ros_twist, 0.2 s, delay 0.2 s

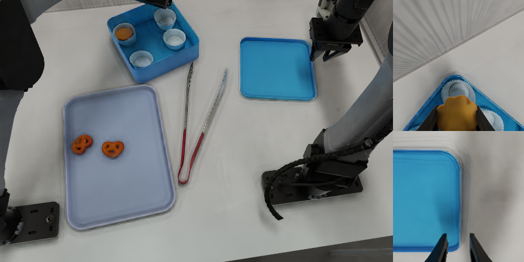R 284 -405 57, 0 1 -100, -19 -98 -1, 28. L 485 -46 91, 46 -26 -85, -50 -87 0, 42. Camera -100 -52 597, 40 -6 -92, -14 -99 0

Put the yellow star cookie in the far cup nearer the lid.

right_twist: {linear: {x: 0.000, y: 0.000, z: 0.000}, angular: {x: 0.00, y: 0.00, z: 0.00}}
right_gripper: {position: 0.029}
left_twist: {linear: {x: 0.000, y: 0.000, z: 0.000}, angular: {x: 0.00, y: 0.00, z: 0.00}}
left_gripper: {position: 0.000}
